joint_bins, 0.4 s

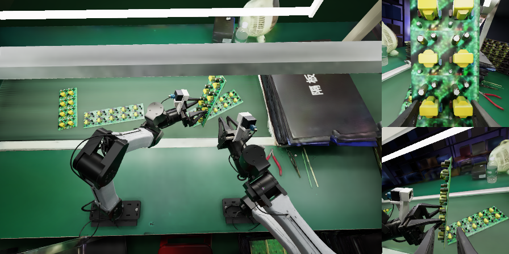R joints 30 35 28 1 14 19, 273 -159 278, 96 27 -11, 23 -93 -30, 29. L joints -31 112 54 61 39 -13, 375 -85 196, 33 -94 3, -93 -32 20, 66. Camera 0 -38 859, 40 -1 -92, -2 -100 0

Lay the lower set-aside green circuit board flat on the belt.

130 125 128 125 131 128 81 137 129 170 33 124 161 68
